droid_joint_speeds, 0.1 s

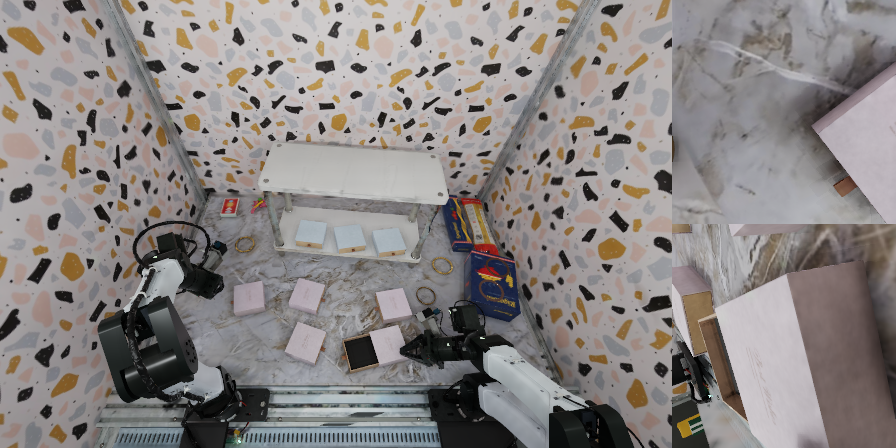R joints 7 53 9 -25 -53 28, 121 -151 47, 11 82 -56, -13 -55 -82, 2. L joints 25 86 56 -44 16 47, 296 390 92, 35 -15 -93, -41 -91 -1, 39. Camera -117 52 870, 64 -2 -77, -1 -100 2

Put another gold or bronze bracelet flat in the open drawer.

[0.00, -0.02, -0.01, 0.00, 0.00, 0.00, 0.97, 0.22, 0.36, 0.39, 0.01, -0.04, -0.09, 0.59]
